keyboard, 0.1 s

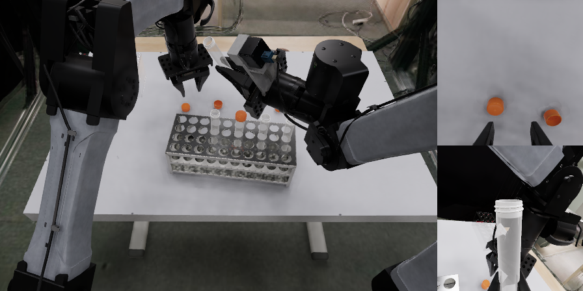R 10 343 415, -82 1 57, 51 -44 74, 14. L -66 498 524, 5 100 4, 93 -6 38, 36. Camera 549, 0 81 59, 100 0 0

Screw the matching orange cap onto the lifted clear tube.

R> x8 L> s1 x1
